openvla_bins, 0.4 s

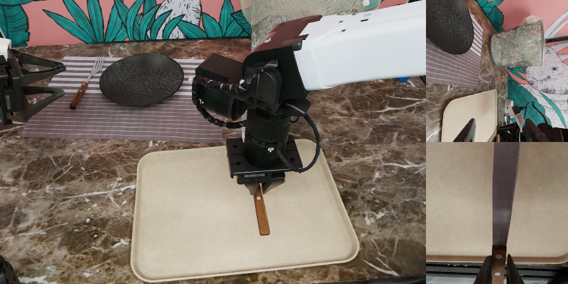R 72 74 543, 1 66 75, 100 -7 5, 13. L -256 -100 550, 76 -24 61, 34 -64 -69, 47. Camera 551, -1 -66 -75

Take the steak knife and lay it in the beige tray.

137 144 147 127 128 127 0 128 128 128 128 128 128 140
